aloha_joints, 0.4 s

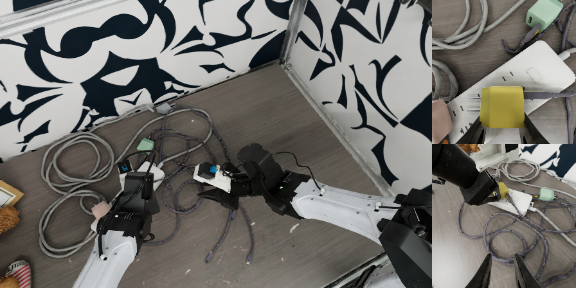R joints 19 99 51 11 -32 -21, 391 -77 100, 46 72 -52, 84 -55 -2, 29. L joints -31 121 87 -25 -20 -20, 468 93 47, 58 5 -81, -8 -99 -11, 41. Camera 164 -9 776, 43 -20 -88, -45 -89 -1
[-0.549, 2.118, 1.519, -0.443, -0.344, -0.354, 0.44, 0.331, 1.720, 0.888, 0.187, -0.555, -0.359, 0.31]

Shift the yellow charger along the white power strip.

[-0.556, 2.110, 1.498, -0.406, -0.341, -0.341, 0.00, 0.331, 1.720, 0.888, 0.187, -0.555, -0.359, 0.32]
